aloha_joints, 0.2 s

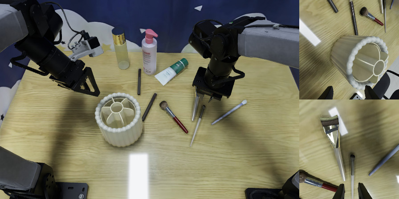R joints 34 104 78 -63 1 56, 279 -123 76, 2 1 -100, -38 -93 -1, 21. L joints -3 88 73 -78 33 30, 243 208 155, -10 -53 -84, -50 -71 50, 47. Camera -73 36 616, 53 2 -85, 3 -100 -1
[-0.060, 1.540, 1.270, -1.370, 0.580, 0.521, 0.51, 0.588, 1.809, 1.367, -1.092, 0.019, 0.969, 0.23]

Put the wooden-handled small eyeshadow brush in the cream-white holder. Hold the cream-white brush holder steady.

[-0.060, 1.540, 1.270, -1.370, 0.580, 0.521, 0.50, 0.585, 1.812, 1.367, -1.114, 0.015, 0.969, 0.23]
